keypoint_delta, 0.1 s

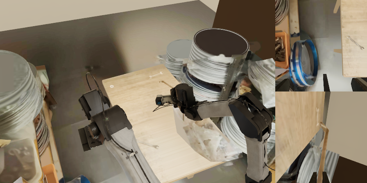R 192 805 814, -13 34 93, -21 -93 31, 10. L -110 631 420, -17 88 45, 93 0 36, 92. Camera 933, 0 71 71, 100 -1 0

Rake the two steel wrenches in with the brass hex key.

R502491532493488503498506497 L500500500
